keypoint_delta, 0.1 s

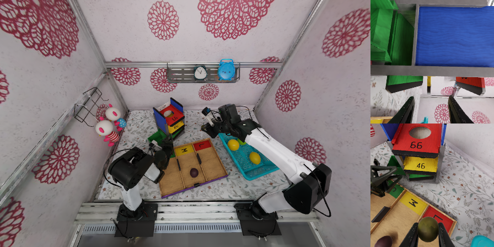R 106 548 424, -56 67 48, 65 -1 76, 27. L -93 668 436, 18 1 98, -1 -100 1, 48. Camera 800, 0 77 64, 100 0 0

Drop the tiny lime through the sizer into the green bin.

R463496513497480524494479515 L500500500500496500500505500
